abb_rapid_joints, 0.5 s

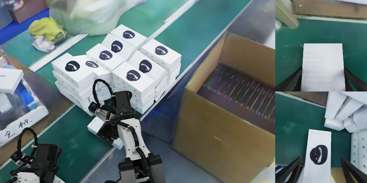R joints -39 52 24 -30 -19 -46, 210 -329 74, 59 -7 -80, 16 -97 20, 94. L joints -54 106 58 -22 -29 -55, 286 -27 23, 56 4 -83, 9 -100 1, 79. Camera -203 -6 912, 40 -48 -78, -77 -63 -1
T_ROB_R: MoveAbsJ [-38.5,51.6,24.3,-30.3,-18.5,-45.8], vmax, fine, tool0;
T_ROB_R: g_MoveTo 93.5;
T_ROB_L: MoveAbsJ [-54.1,106.2,57.8,-21.8,-28.7,-54.6], vmax, fine, tool0;
T_ROB_L: g_MoveTo 78.7;

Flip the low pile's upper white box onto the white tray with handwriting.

T_ROB_R: MoveAbsJ [-38.5,51.9,24.4,-31.4,-18.5,-46.0], vmax, fine, tool0;
T_ROB_R: g_MoveTo 93.6;
T_ROB_L: MoveAbsJ [-54.2,106.6,57.1,-22.5,-28.9,-55.7], vmax, fine, tool0;
T_ROB_L: g_MoveTo 67.7;
